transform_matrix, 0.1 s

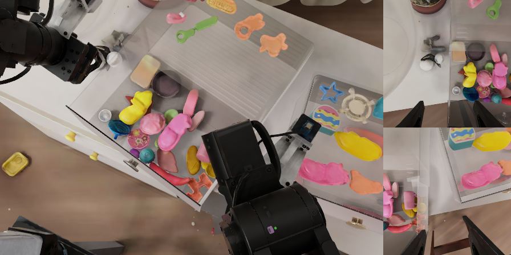R 283 -59 217, 44 -10 -89, -19 -98 2, 54. L 352 315 211, 43 -6 -90, -17 -99 -2, 63. Camera 153 7 779, 27 13 -96, 43 -91 0
right matrix: 0.881 -0.186 0.436 0.283 -0.160 -0.982 -0.097 -0.059 0.446 0.015 -0.895 0.217; gripper: 0.054
left matrix: 0.886 -0.167 0.433 0.352 -0.158 -0.986 -0.057 0.315 0.436 -0.018 -0.900 0.211; gripper: 0.063

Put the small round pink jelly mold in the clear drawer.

right matrix: 0.880 -0.187 0.436 0.282 -0.160 -0.982 -0.098 -0.059 0.446 0.016 -0.895 0.217
left matrix: 0.872 -0.200 0.446 0.358 -0.173 -0.980 -0.101 0.311 0.457 0.011 -0.889 0.214
